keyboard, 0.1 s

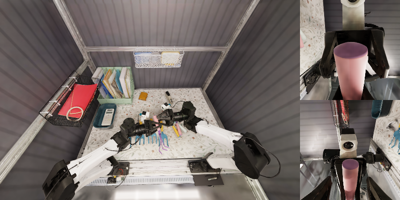R 50 539 279, -99 4 -16, 4 100 -5, 56. L 51 541 239, 97 6 22, 5 -100 4, 21. Camera 796, -1 78 63, 100 1 0

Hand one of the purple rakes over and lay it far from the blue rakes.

R> a4 f1 x1 L> x17
